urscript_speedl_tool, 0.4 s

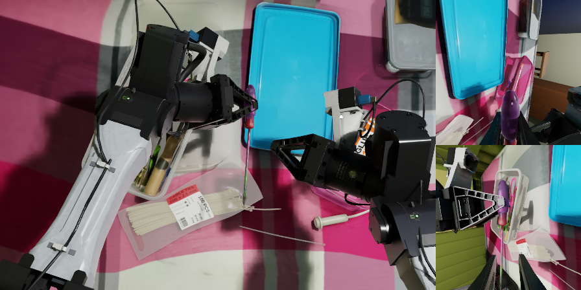R 98 679 97, -75 55 38, 58 82 -4, 28. L 46 704 169, 81 58 9, 58 -82 1, 19. Camera 861, 0 99 15, 100 0 0

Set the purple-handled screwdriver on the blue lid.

speedl(in_tool([-0.020, -0.007, 0.062, -0.06, 0.05, 0.12]), a=5) # right
rq_move(178) # right
speedl(in_tool([-0.003, 0.001, -0.001, -0.01, 0.00, -0.02]), a=5) # left
rq_move(247) # left
